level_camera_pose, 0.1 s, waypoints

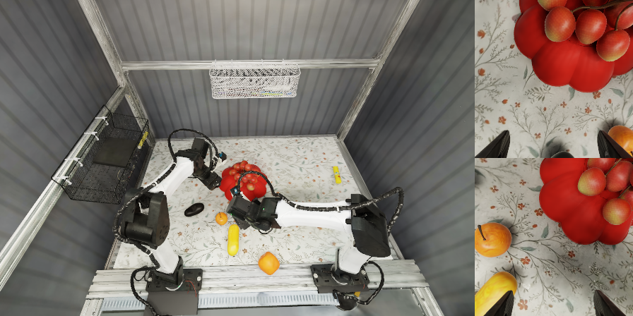R 24 745 350, -19 81 55, 82 -17 54, 72. L -119 732 494, 26 93 28, 69 2 -72, 77. Camera 860, -1 76 65, 100 1 0
R506686337481581555582483554072 L470683374526593528569502428077

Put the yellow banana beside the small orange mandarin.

R505689329493589545592488537073 L470683374526592528569503428078
